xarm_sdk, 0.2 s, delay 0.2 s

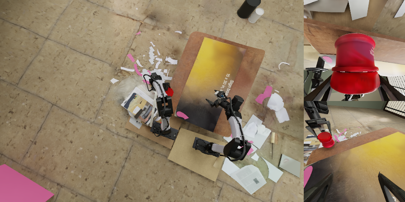R 386 -44 153, 43 78 -45, 90 -43 12, 92. L 320 278 53, 13 -61 -78, 99 13 7, 80. Camera -25 300 1239, 19 7 -98, 35 -94 0
right.set_servo_cartesian([386.5, -43.7, 152.5, 164.9, -62.5, 77.9])
right.set_gripper_position(850)
left.set_servo_cartesian([320.0, 278.1, 53.3, 175.1, 38.6, 94.3])
left.set_gripper_position(742)

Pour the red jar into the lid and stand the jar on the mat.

right.set_servo_cartesian([374.0, -3.8, 121.2, 152.4, -67.4, 103.0])
left.set_servo_cartesian([349.1, 222.7, 93.4, 165.5, 34.9, 76.1])
left.set_gripper_position(604)
